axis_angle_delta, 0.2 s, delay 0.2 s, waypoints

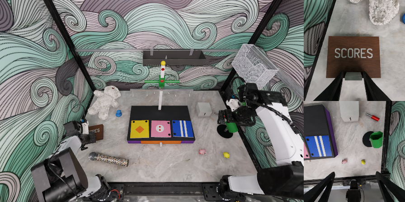R 273 -334 234, 19 -2 -98, -9 -100 0, 97. L 279 448 44, 49 11 -86, 23 -97 0, 45. Camera -55 59 792, 65 0 -76, 0 -100 0

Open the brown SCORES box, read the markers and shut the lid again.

right position: 0.0 0.0 -0.1; rotation: -0.58 -0.67 0.46 0.2
left position: -0.1 0.0 0.0; rotation: -0.45 0.79 -0.41 0.7; gripper: 3.7
